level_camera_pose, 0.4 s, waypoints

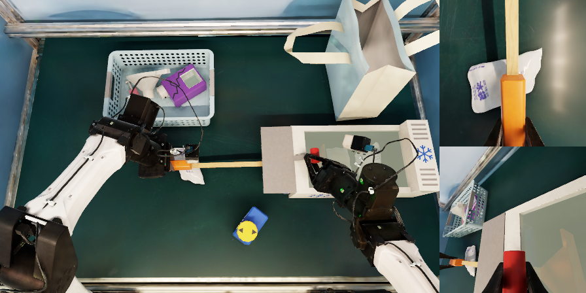R 218 747 193, -45 50 74, 75 66 0, 20. L -139 794 194, 34 94 -2, 0 -3 -100, 22. Camera 853, -1 96 29, 100 1 0
R554687298455550574575566500020 L465699299534594498500497400022

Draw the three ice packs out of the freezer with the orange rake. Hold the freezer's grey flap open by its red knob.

R557685299457547577573568499000 L467699300535594499499499400000
